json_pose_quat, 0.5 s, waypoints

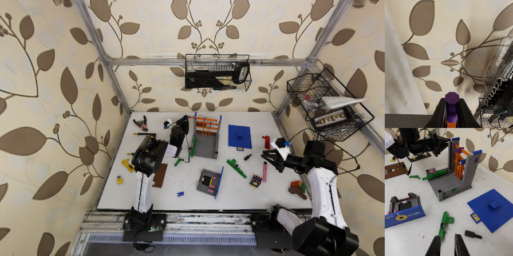R 245 -258 238, 56 71 -44, 78 -62 0, 15. L 540 122 165, 98 -21 1, -1 1 100, 15. Camera -127 70 889, 63 1 -78, 1 -100 -1
{"right": {"position": [0.245, -0.258, 0.238], "rotation": [0.233, -0.763, -0.368, -0.477], "gripper": 0.015}, "left": {"position": [0.540, 0.122, 0.165], "rotation": [0.556, 0.546, 0.444, 0.443], "gripper": 0.015}}

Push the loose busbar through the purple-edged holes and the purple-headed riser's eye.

{"left": {"position": [0.538, 0.110, 0.167], "rotation": [0.553, 0.552, 0.441, 0.441], "gripper": 0.000}}
